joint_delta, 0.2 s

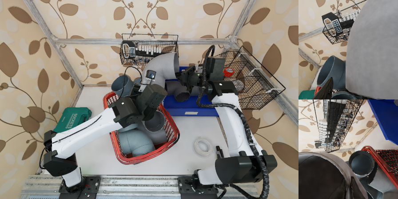R joints 2 88 97 -36 -36 68, 426 -192 401, 70 62 -35, -20 -30 -93, 8. L joints -62 108 117 -44 -67 -10, 349 -16 403, 96 15 -22, 6 -93 -37, 45. Camera -54 -59 799, 63 1 -78, 0 -100 -1

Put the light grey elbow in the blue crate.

R487549573478496469492 L473490488451479466501
